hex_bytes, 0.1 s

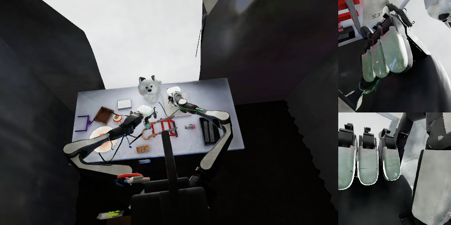R -13 1208 746, -61 79 -9, 14 0 -99, 20, tips 30 89 68, 35 45 74, 15 70 -3, 30 67 -19, 44 66 -31. L -121 1117 540, 36 93 -12, 31 0 95, 69, tips 4 -123 87, 4 -29 91, 16 -80 19, 36 -79 13, 54 -79 7. Camera 1281, -1 88 48, 100 1 0

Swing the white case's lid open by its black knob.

8127FE6DA80475F80EFFF8008008008008008008008008008008008008008008008008008008008008003CF800800800800800800800800800800800800800800800
